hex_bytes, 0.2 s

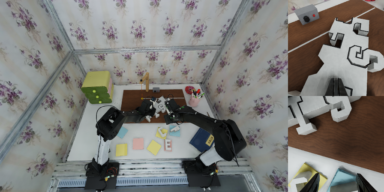R 178 787 428, -8 93 35, 95 -3 30, 57. L 62 812 549, 48 57 67, 81 0 -58, 6. Camera 866, -1 77 64, 100 2 0

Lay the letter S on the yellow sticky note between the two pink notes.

94386D87586079F70364D800800800800800800EF3
